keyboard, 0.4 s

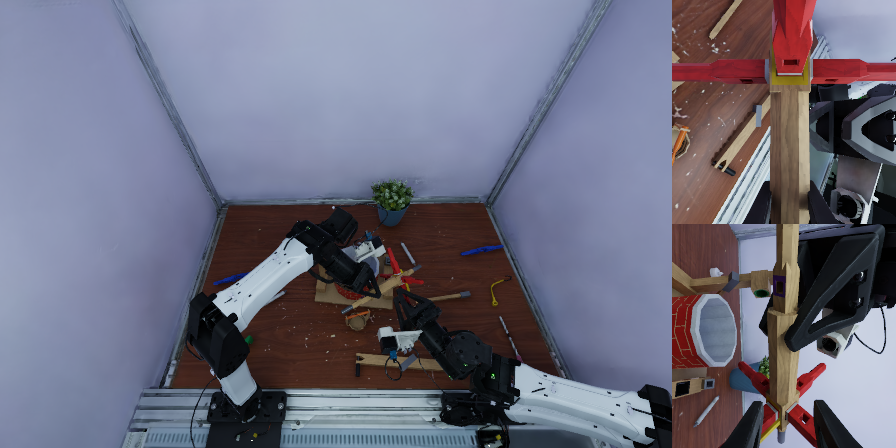R 138 643 297, -53 3 85, 7 -99 8, 39. L 75 641 309, 70 65 -30, 45 -73 -52, 24. Camera 895, -2 77 64, 100 3 0

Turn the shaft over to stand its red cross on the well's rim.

R> a10 r2 w13 q2 j2 L> d1 f1 x24
